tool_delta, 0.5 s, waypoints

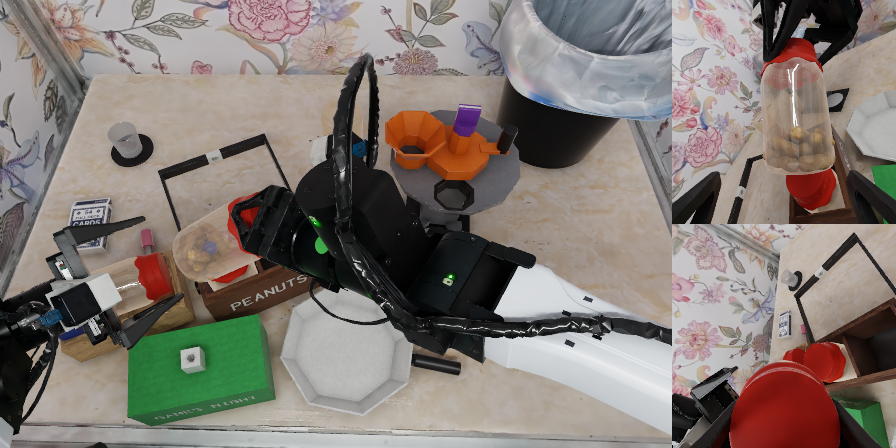R -88 445 264, -69 47 54, 60 80 7, 65. L -218 480 235, 83 11 55, 39 59 -71, 95. Camera 710, -2 86 51, 100 2 0

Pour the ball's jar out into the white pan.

R496505502506508515489 L502509507496507505501
